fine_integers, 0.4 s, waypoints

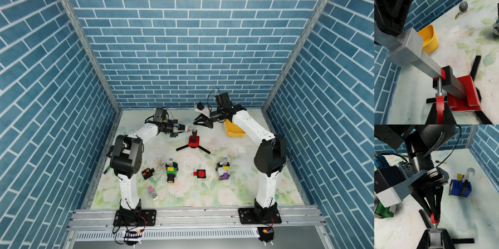R 422 -3 231, 10 86 -50, 99 -12 0, 15. L 427 51 147, 14 -90 -41, -85 10 -51, 8. Camera -127 61 877, 64 -2 -77, -2 -100 1
42219,-326,23136,-16933,-15073,-9787,1499,42746,5095,14719,12507,-19674,13746,780

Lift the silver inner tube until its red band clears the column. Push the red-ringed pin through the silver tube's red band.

42219,-326,23153,-16921,-15091,-9787,0,42773,3800,14658,12702,-19622,13700,0
